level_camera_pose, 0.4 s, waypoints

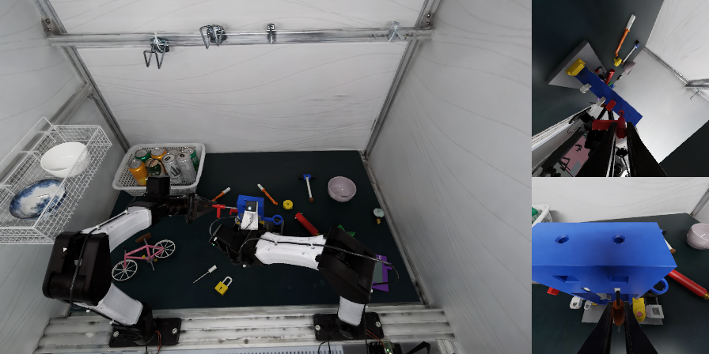R -47 748 433, 11 50 86, 99 1 -13, 12. L -187 715 481, 90 34 26, 10 -77 63, 12. Camera 879, 0 76 65, 100 1 0
R488687358511550586599501487012 L453679370590534526510423563012

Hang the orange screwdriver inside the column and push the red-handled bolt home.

R488686358510550586599502487008 L456678371590534527510423563007
